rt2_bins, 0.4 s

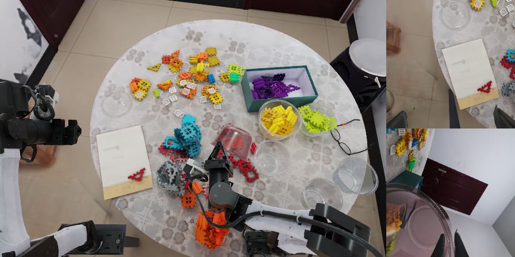R 271 -109 223, 100 -7 -2, 4 39 92, 8. L 272 346 314, 45 -2 -89, -1 -100 2, 92. Camera -17 -10 927, 44 -2 -90, 1 -100 2

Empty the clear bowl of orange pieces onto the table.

0 128 128 131 132 128 128 255 128 128 128 128 128 128 0
